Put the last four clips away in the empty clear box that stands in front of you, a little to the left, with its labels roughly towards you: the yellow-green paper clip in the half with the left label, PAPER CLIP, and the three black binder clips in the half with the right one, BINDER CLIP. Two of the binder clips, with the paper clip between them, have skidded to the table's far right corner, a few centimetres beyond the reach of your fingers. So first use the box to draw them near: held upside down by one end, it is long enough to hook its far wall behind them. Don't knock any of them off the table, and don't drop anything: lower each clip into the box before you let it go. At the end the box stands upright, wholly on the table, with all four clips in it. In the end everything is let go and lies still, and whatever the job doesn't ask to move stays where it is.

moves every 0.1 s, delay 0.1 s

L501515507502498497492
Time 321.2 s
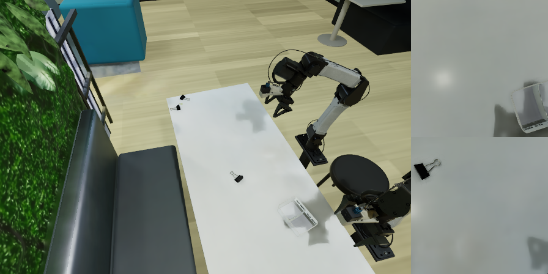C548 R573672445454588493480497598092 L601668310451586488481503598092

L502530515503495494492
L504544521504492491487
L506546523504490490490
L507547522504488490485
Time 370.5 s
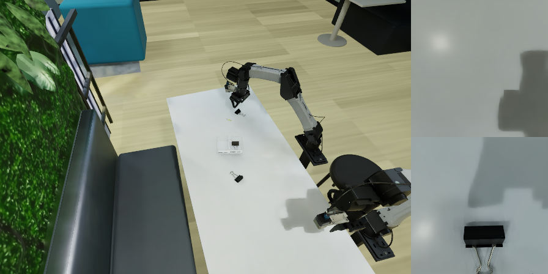C548 R551729521495600506567499574069 L603694321472595489473503596026

R503497500
R502497499
R502497499
R501496499
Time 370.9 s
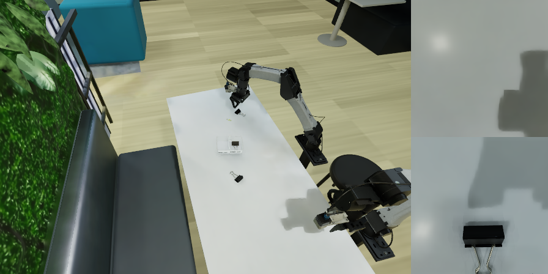C548 R552730521495600506567499574069 L603694321472595489473503596026

R501496499
R500495500
R500495500
R499496501
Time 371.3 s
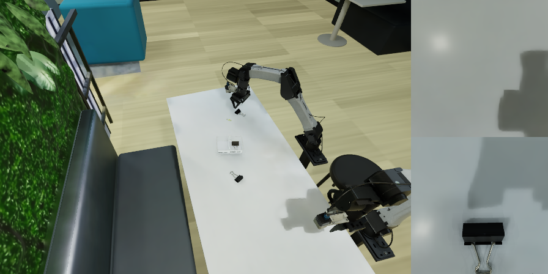C548 R552729520496600506567499574069 L603694321472595489473503596026

R499497501
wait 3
R500512501498500498500
R501524501497499496500
R501535501495499494500
R502546501494498492500
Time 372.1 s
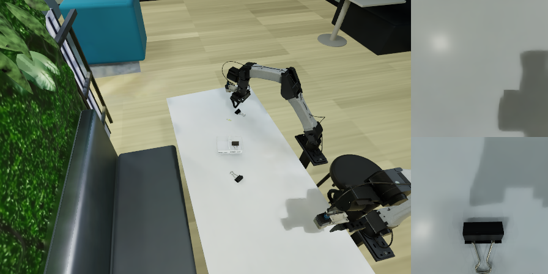C548 R552729520495600506567499574069 L603694321472595489473503596026

R501550501493498491500
R501545501494499492500
R500530502497499496500
R499519502498499498500
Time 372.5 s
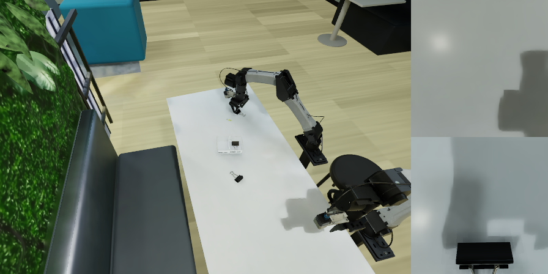C548 R553739520502600501566498575069 L603694321472595489473503596026

R501515501498499498495
R500515501498499498495
R500515501498500498490
R500515502498500498490
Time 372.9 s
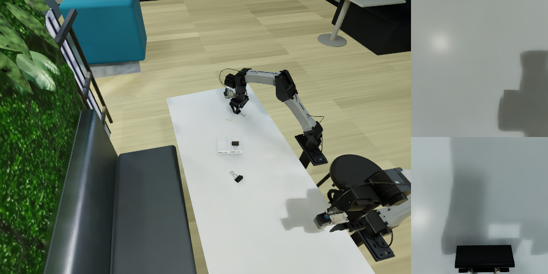C548 R553740520502600501566498575064 L603694321472595489473503596026

R500514501498500498490
R500511501499500498490
R500505500500499499490
R499500500500499500490
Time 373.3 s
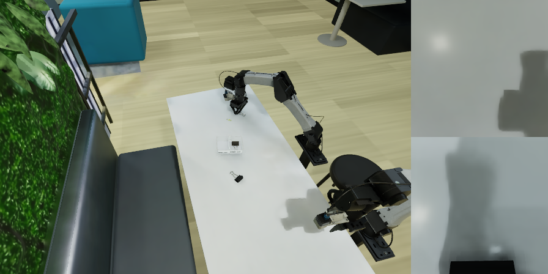C548 R553743520504600499566498575048 L603694321472595489473503596026

R499498500500500500490
R499498500500500500490
R500500500500500500490
R501502499500500500495
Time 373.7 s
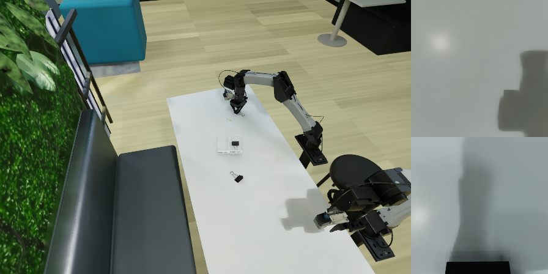C548 R552743521503600500566498575039 L603694321472595489473503596026

R502502498499500499495
R502487498501500501495
R502472498503500504505
R501454499506500507500
R501436499508500510500
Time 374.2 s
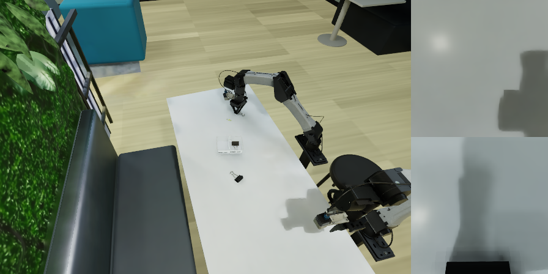C548 R553742521503600500566498575038 L603694321472595489473503596026

R498429492509503512500
R498433484508506512500
R497455462503515510500
R493475442499521509500
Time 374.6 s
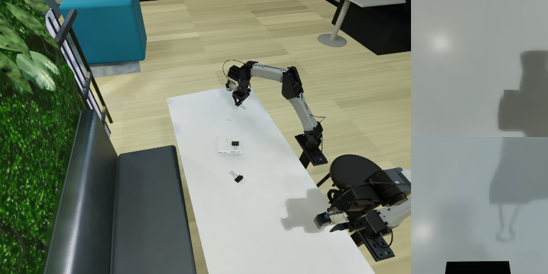C548 R553725519493599508569499573038 L603694321472595489473503596026

R488487427496526508500
R489490423494530507500
R490490425494533507500
R490490427493535508500
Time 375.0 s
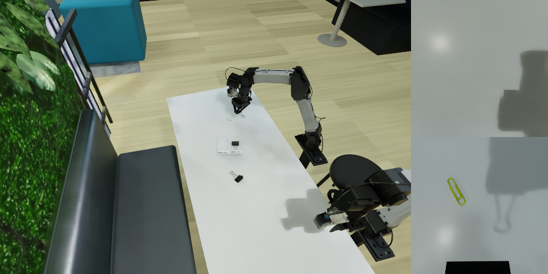C548 R549724493491599505583504555038 L603694321472595489473503596026

R490491428493535507500
R492492429492534506500
R492494430492534505500
R492495432492533504500
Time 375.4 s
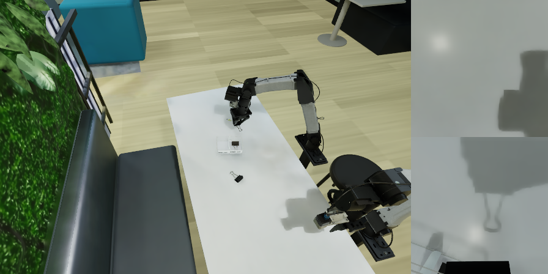C548 R545726471490599503594508533038 L603694321472595489473503596026

R493494440493530504500
R494494448494527504500
R498494469496520503500
R500494486497514502500
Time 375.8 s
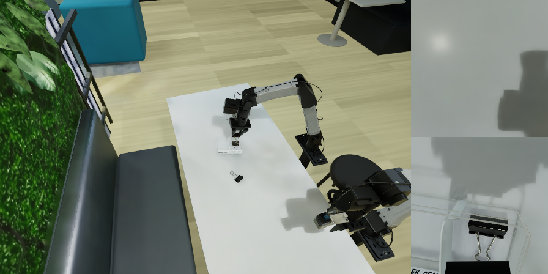C548 R541726451489599500599511509038 L603694321472595489473503596026

R501494497499509502500
R501494498499505502500
R501494498500503502500
R501494498500502502500
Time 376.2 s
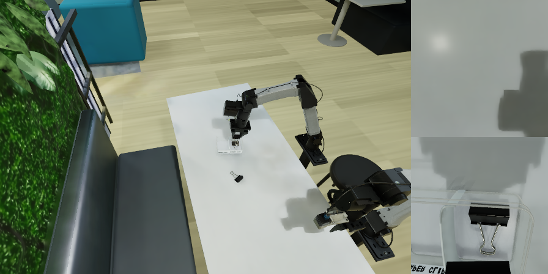C548 R541726449489599499599511500038 L603694321472595489473503596026

R501494498
R501495499
R501494499
R500495499
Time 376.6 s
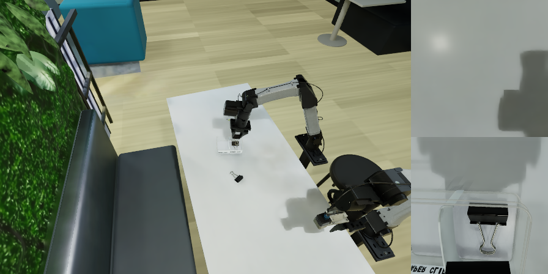C548 R541726449489599499599511499038 L603694321472595489473503596026

R500497499
hold
hold
hold
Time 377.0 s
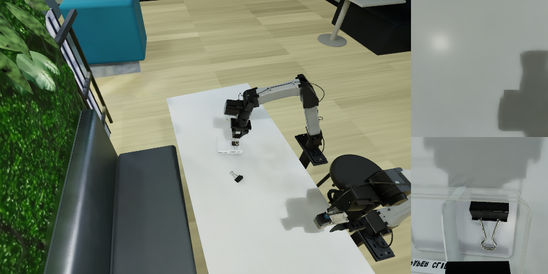C548 R541725448488599499599512499038 L603694321472595489473503596026

hold
R498513502500500497490
R497526503500499494490
R497538503500499490490
R498548503500499487490
R497544503500499489490
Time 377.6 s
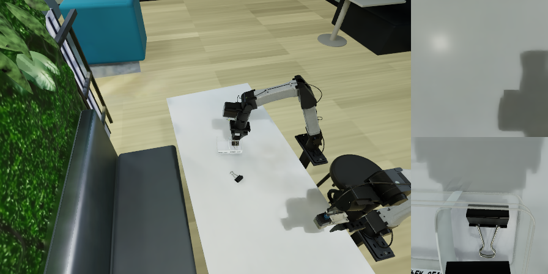C548 R541730448492600499600508499038 L603694321472595489473503596026

R495532503500499492490
R493518503500499496490
R493511503
R494508503500500499514
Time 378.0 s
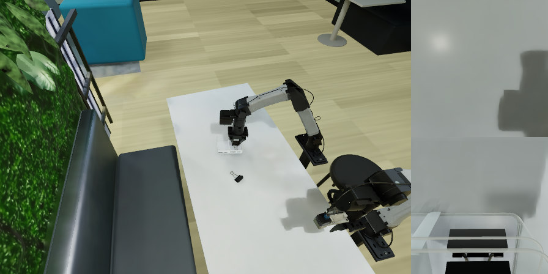C548 R542738448500600499600500499038 L603694321472595489473503596026

R495508503500500499507
R495508503
R495508503
R496507503
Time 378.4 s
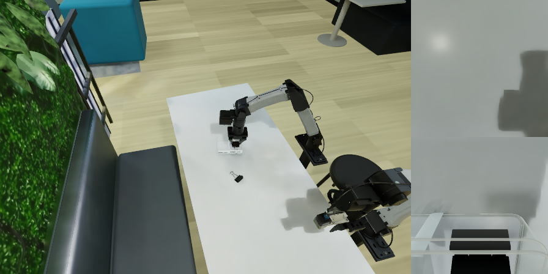C548 R541739448500600499600500499045 L603694321472595489473503596026

R498505503
R499502502
R499491501500499502500
R500482500500499504500
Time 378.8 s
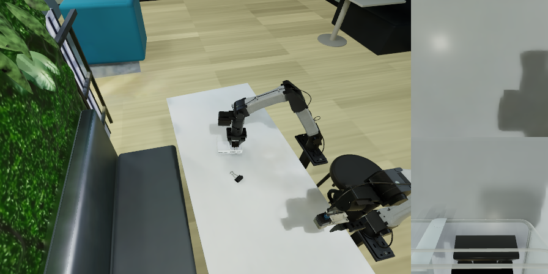C548 R541740448501600499600499500045 L603694321472595489473503596026

R500472501500500507500
R500461500500500510500
R501448503501499513500
R502442506501497514500
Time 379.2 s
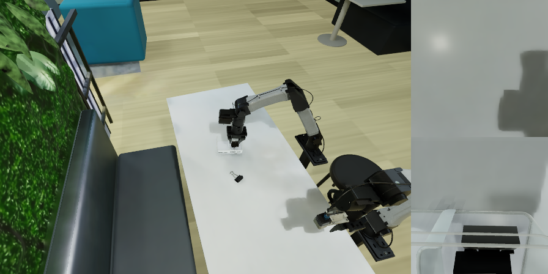C548 R539735448496600499600504500045 L603694321472595489473503596026

R504457525503486509492
R504474543506476504492
R502488558508467500492
R499493561509460498495
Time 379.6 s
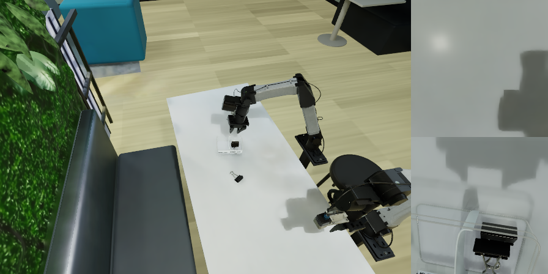C548 R539724458486599501598513513037 L603694321472595489473503596026

R498499548508462497500
R500506536506466495500
R501506534505467495500
R499505537505466495500
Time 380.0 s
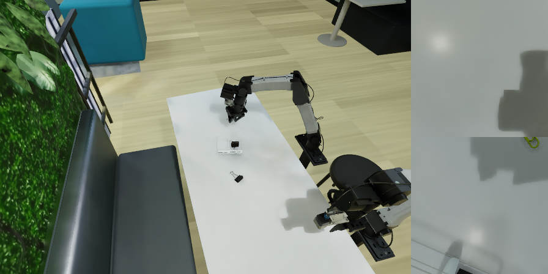C548 R539723477488599504589509544033 L603694321472595489473503596026

R497507548506461495500
R498510557506457494500
R498511552505459494500
R499510544504462494500
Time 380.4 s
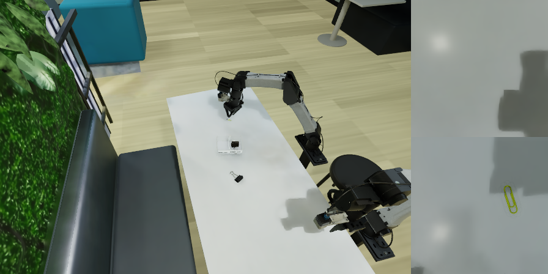C548 R538726495492600505569502572033 L603694321472595489473503596026

R499505524502473497500
R499501509501483499500
R500499498500490499500
R500499496499495500500
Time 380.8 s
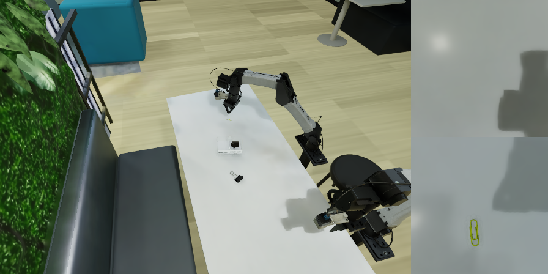C548 R538728505494600507550497587033 L603694321472595489473503596026

R501500496499497499500
R501501496
R500501496
R499500497
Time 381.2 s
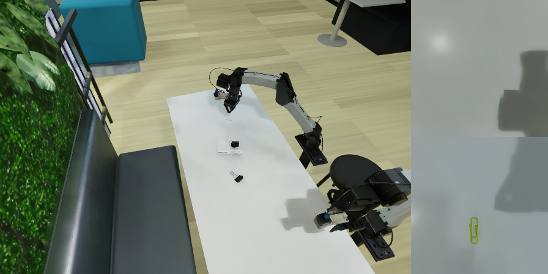C548 R538727505494600506547497588033 L603694321472595489473503596026

R499501497
R499501497
R499500498
R499501498
hold
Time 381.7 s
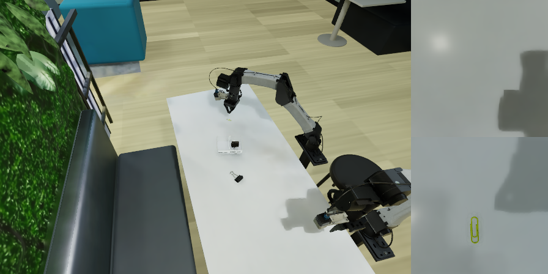C548 R538727505495600506547497588033 L603694321472595489473503596026

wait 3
R500513498499500498500
R499526497497499496500
R500538496496499494500
R500545496496499493500
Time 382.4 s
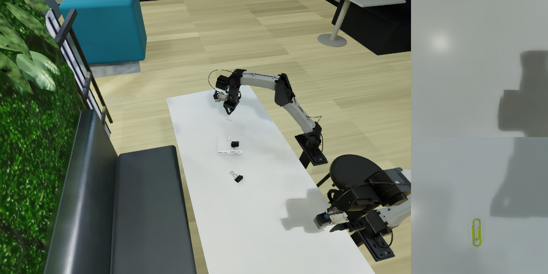C548 R538731504497600505546497589033 L603694321472595489473503596026

R500535496497499495500
R501526497498499496500
R501519498
R502517499
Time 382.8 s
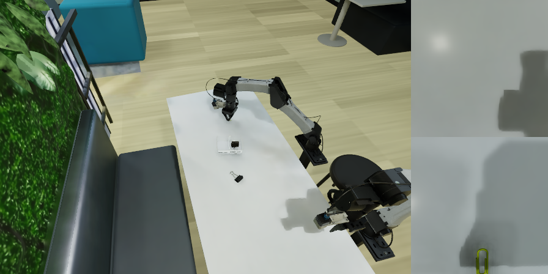C548 R537742504503600502545497589033 L603694321472595489473503596026

R503514498
R505511497498500497500
R504508498
R503506499
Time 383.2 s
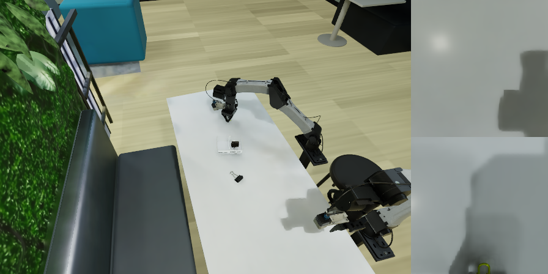C548 R537744504503600502545497589033 L603694321472595489473503596026

R502506499
R502506499
R503505499
R503506499
R503505499
R502505499
R502505499
R502505499
R502505499
R502505499
R502506499
R502507499
R502507499499500499495
R503507499499500499495
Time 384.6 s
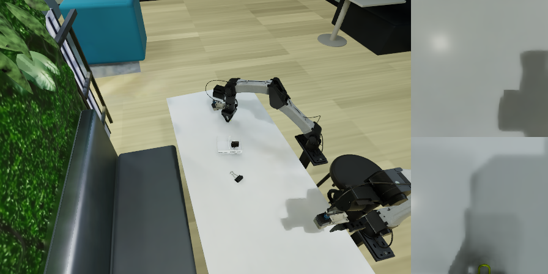C548 R537744504502600501545498589031 L603694321472595489473503596026

R503507499500500498495
R504507499500500498495
R504507499500500498495
R504507499500500498495
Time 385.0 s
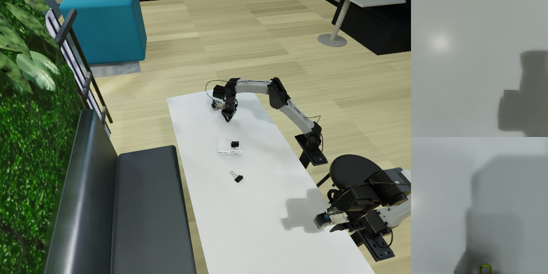C548 R537744504502600501545498589026 L603694321472595489473503596026

R504507499500500498495
R504507499500500498495
R504507499499500498495
R504507499499500498495
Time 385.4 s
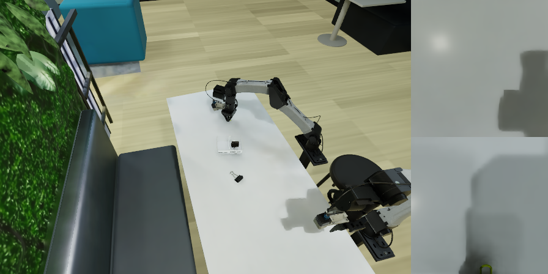C548 R537744504502600501545498589019 L603694321472595489473503596026

R504506499500500498495
R504506499500500498495
R504507499500500498495
R504507499499500498495
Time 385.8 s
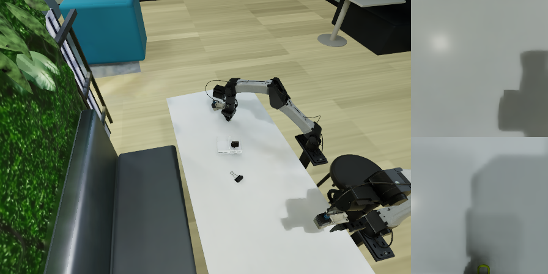C548 R537744504502600501545498589013 L603694321472595489473503596026

R504507499499500498495
R504507499500500498495
R504506499500500498495
R504507499499500498495
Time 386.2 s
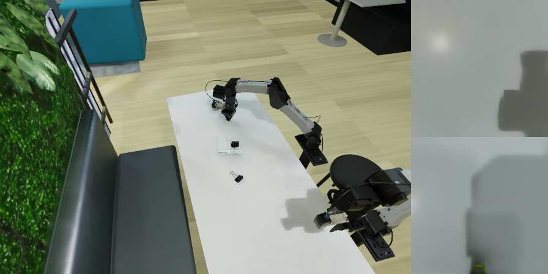C548 R537744504502600501545498589006 L603694321472595489473503596026

R504507499
R504507499
R504498499500500499508
R504489499
R504478499501500502500
R501466500503500504500
